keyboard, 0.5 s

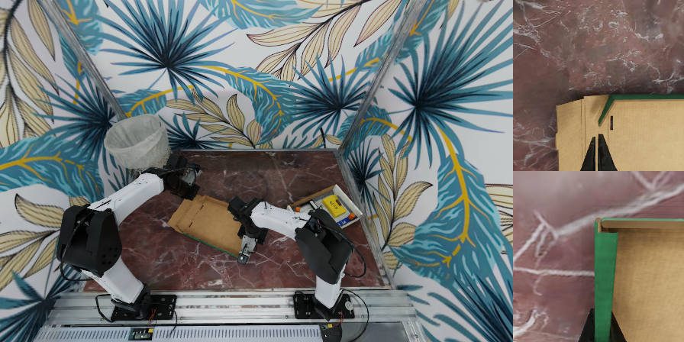R -4 773 256, 0 100 -3, -93 1 37, 9. L -265 709 434, 17 93 31, 92 -4 -38, 0. Camera 798, 1 78 62, 100 -1 0

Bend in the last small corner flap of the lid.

R> x9 L> a24 r1 s61
